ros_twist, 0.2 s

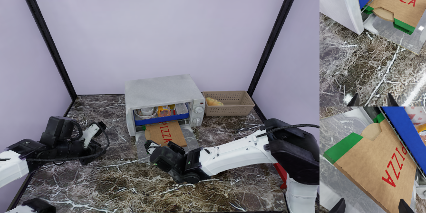R 253 -3 77, 82 20 -54, 54 -56 62, 63. L 232 253 127, 50 -50 -71, -71 -70 0, 34. Camera -159 22 684, 75 0 -66, -2 -100 -2

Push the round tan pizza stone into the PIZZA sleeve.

right_twist: {linear: {x: -0.025, y: -0.049, z: -0.053}, angular: {x: 1.30, y: -0.01, z: -0.80}}
right_gripper: {position: 0.064}
left_twist: {linear: {x: 0.000, y: 0.000, z: 0.000}, angular: {x: 0.00, y: 0.00, z: 0.00}}
left_gripper: {position: 0.034}
